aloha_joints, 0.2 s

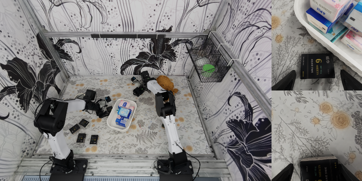R joints 16 147 124 -39 -18 -30, 560 -91 24, 34 42 -84, 77 -64 0, 81. L joints -12 108 57 -13 33 46, 369 135 33, 25 -59 -76, -91 -41 1, 81. Camera -142 -84 888, 63 1 -77, 1 -100 0
[-0.214, 1.890, 0.996, -0.224, 0.574, 0.796, 0.90, 0.273, 2.573, 2.161, -0.681, -0.309, -0.524, 0.89]

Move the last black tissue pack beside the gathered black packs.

[-0.232, 1.923, 0.971, -0.134, 0.540, 0.745, 0.89, 0.284, 2.596, 2.148, -0.647, -0.280, -0.505, 0.89]
